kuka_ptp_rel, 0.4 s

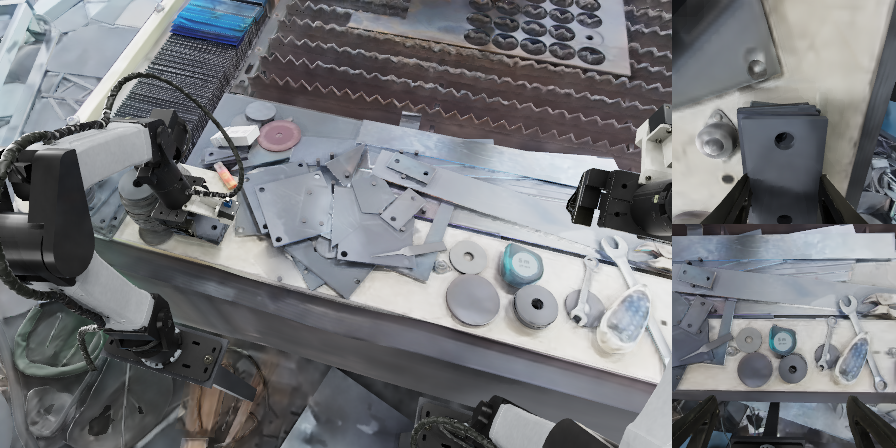R joints -13 78 98 -83 -7 -12, 280 -324 304, 46 1 -89, 1 -100 0, 93. L joints 13 91 52 -54 6 101, 238 318 35, -3 -10 -99, -100 -3 3, 49. Camera -60 -54 753, 45 13 -88, 27 -96 0

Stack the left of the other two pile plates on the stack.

L: PTP_REL {A1 0.06, A2 0.05, A3 -0.07, A4 0.18, A5 0.01, A6 0.06}
L: GRIP(30.4)
